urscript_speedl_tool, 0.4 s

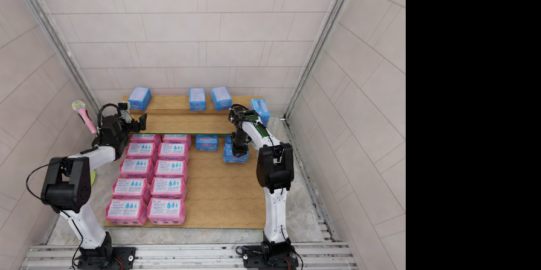R 159 775 537, -3 100 3, 1 -3 100, 57. L -326 645 664, 21 12 97, -98 1 21, 93. Camera 860, -1 77 64, 100 1 0

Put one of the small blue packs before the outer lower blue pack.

speedl(in_tool([0.000, 0.001, -0.001, 0.00, 0.00, 0.00]), a=5) # right
rq_move(212) # right
speedl(in_tool([0.018, 0.008, 0.028, -0.06, -0.08, -0.01]), a=5) # left
rq_move(0) # left
